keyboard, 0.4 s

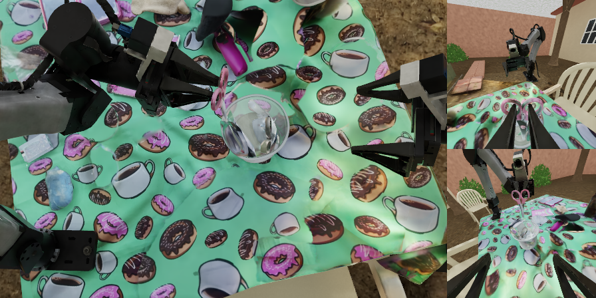R 135 513 183, -96 24 16, 20 18 96, 93. L -67 483 225, 96 0 -30, -30 -3 -95, 20. Camera 694, -10 96 28, 99 11 0

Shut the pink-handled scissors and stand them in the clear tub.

L> x5
